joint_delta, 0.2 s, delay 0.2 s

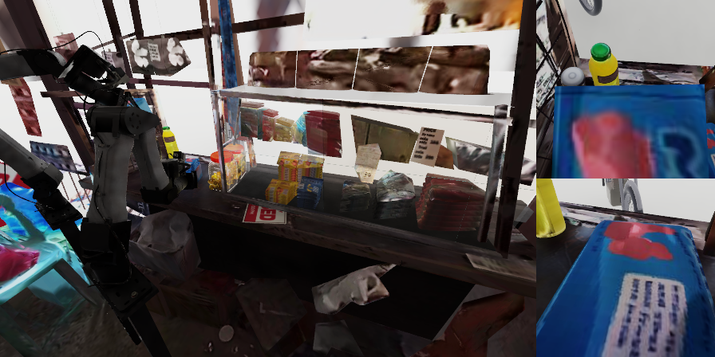R joints 29 123 33 75 -9 -2, 383 14 36, 76 60 -26, 62 -78 -1, 68. L joints -28 69 76 -55 -32 -35, 311 169 301, 75 21 -62, 32 -94 7, 61. Camera -56 -716 469, 71 50 -50, 58 -82 -1

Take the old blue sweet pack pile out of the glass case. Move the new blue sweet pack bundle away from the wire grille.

R500500500490500496459 L501538368606486454459
